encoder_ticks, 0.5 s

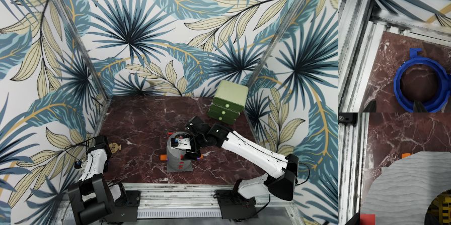R joints 50 83 78 -61 -18 -39, 177 -17 214, 0 49 -87, 100 3 1, 66. L joints 23 69 35 -51 -30 -81, 139 449 64, -12 48 -87, 97 25 0, 40. Camera -99 68 890, 61 -2 -79, -1 -100 2
2621,2993,2937,1352,1846,1610,66,2306,2830,2445,1473,1711,1123,40

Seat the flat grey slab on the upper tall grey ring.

2621,2992,2935,1354,1845,1609,84,2306,2830,2446,1473,1711,1123,40
